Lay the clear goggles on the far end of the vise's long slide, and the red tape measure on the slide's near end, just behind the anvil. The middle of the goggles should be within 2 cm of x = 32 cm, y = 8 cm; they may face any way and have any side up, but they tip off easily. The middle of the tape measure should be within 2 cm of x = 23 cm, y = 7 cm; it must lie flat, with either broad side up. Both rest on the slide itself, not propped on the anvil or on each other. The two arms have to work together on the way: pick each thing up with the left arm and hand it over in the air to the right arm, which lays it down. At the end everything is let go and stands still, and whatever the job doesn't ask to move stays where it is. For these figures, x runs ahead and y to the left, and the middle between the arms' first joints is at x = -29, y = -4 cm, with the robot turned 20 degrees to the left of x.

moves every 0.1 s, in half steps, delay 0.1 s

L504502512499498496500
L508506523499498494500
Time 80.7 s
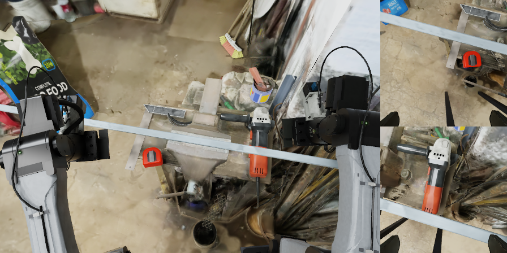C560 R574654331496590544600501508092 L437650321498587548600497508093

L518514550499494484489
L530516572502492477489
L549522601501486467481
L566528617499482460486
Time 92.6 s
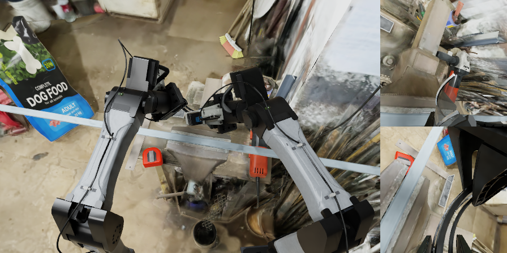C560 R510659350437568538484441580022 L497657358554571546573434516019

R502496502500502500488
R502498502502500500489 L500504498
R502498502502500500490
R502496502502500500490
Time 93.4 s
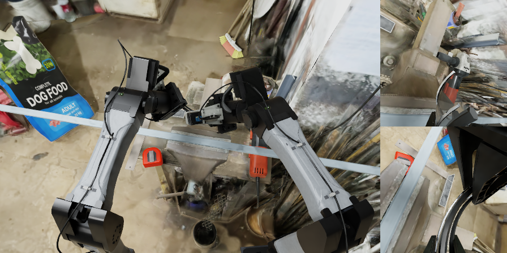C560 R510659350437568538485442580017 L497657358553571546573434518017

R502498500 L502502498500504500515
L502502498500504500515
L500500500500502500508
hold
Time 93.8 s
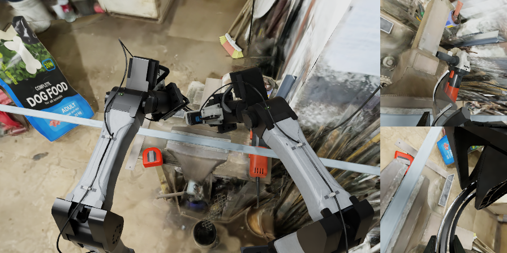C560 R510659350438568538485441580017 L497657358554571545574434515031

hold
hold
L494496499498496498510
L489490498498496498510
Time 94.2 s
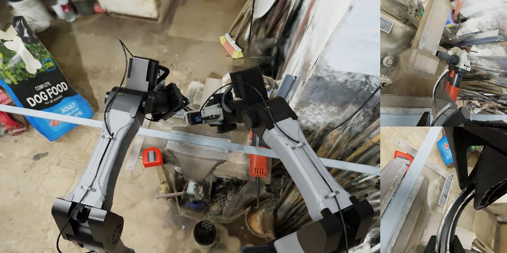C560 R510659350437568538485441579017 L497657357554571545574434515036

L474468490500498498510
L459444487502498498506
R501502508496502503500 L438420494511498502500
R501504518495506505500 L429412500515500506500
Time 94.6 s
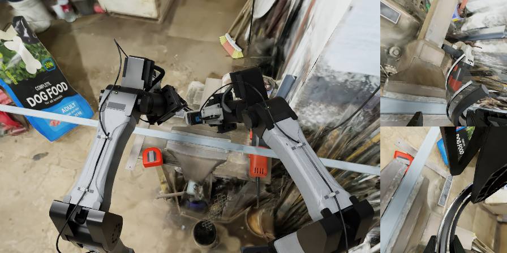C560 R510659350437568538485441579017 L492654353553574541574436520046

R503514542488514510500 L427452526515504520500
R507524564479522518500 L428494555515508532500
R513542593468532526500 L425556583510512549508
R518542610463538533500 L415592597507512564508
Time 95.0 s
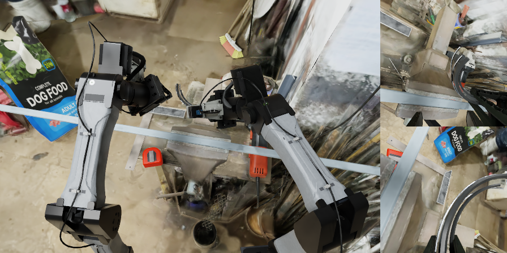C560 R511663357438568540493444583017 L483649356548576543579441515048

R526546619458542539500 L407606597506516570509
R532552622457544544500 L399606590502518575506
R538560617455544546500 L411610574495518568511
R541564613455542548500 L425616563487518559509
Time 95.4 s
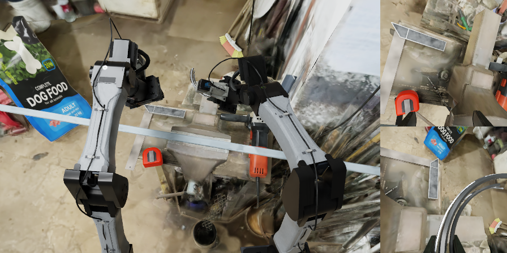C560 R517673377438565543521461590017 L472668370527589537595468507061

R537566601457536544500 L452630542477512546516
R534568594458532541500 L474640529471508535512
R521558576467522534500 L489642508466504528516
R510550563472516529500 L499640496465504524511
